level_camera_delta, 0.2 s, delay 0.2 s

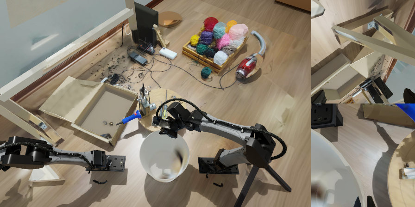R 22 822 307, -64 76 -4, 8 12 99, 8. L -701 783 206, -6 77 64, -62 -53 57, 93. Camera 1076, -1 86 51, 100 1 0

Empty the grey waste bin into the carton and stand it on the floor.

R495518498498498502492 L500500500500500500500
